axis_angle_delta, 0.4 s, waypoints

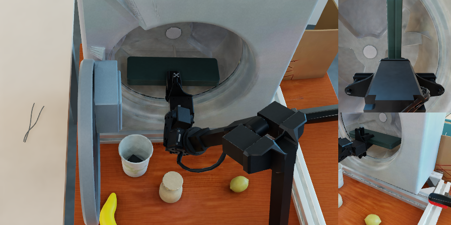R 368 146 158, 100 -1 -2, -2 -1 -100, 19. Camera -207 247 842, 58 -10 -81, -6 -99 9

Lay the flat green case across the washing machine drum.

position: 0.9 -0.1 -0.5; rotation: 0.39 -0.89 -0.22 0.6; gripper: 0.4
